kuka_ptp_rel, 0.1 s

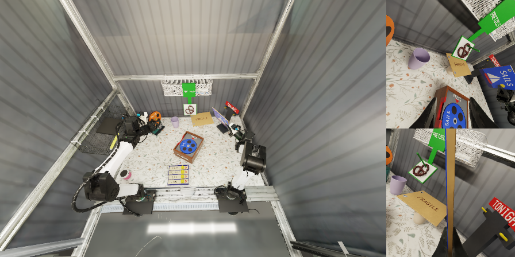R joints -22 101 41 69 -57 -20, 434 -324 235, 81 58 10, 49 -75 44, 4. L joints -4 77 61 -6 30 -34, 409 191 299, 77 -56 -31, -24 -70 67, 40. Camera -135 -67 901, 63 1 -78, -2 -100 -2

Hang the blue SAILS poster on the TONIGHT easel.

R: PTP_REL {A1 -0.13, A2 1.32, A3 0.21, A4 0.69, A5 0.37, A6 2.09}
R: GRIP(0.0)
L: PTP_REL {A1 1.21, A2 1.88, A3 2.42, A4 -1.99, A5 0.62, A6 3.03}
L: GRIP(40.5)
